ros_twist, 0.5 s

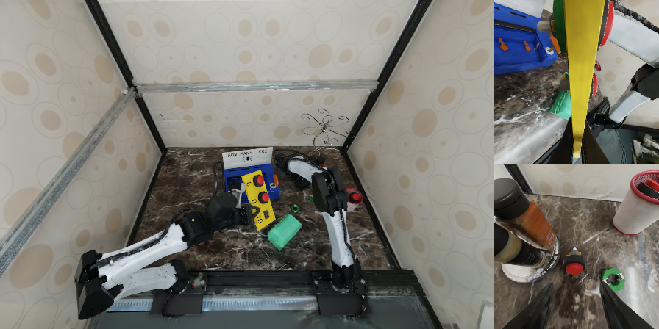R 445 -263 68, 20 -71 -68, -97 -22 -6, 64. L 192 13 242, 47 -73 -50, -31 -67 68, 8. Camera -135 40 883, 65 1 -76, 0 -100 -1

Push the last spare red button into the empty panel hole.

right_twist: {linear: {x: 0.013, y: -0.026, z: -0.036}, angular: {x: -0.05, y: 0.01, z: 0.01}}
right_gripper: {position: 0.065}
left_twist: {linear: {x: 0.000, y: 0.000, z: 0.000}, angular: {x: 0.00, y: 0.00, z: 0.00}}
left_gripper: {position: 0.000}
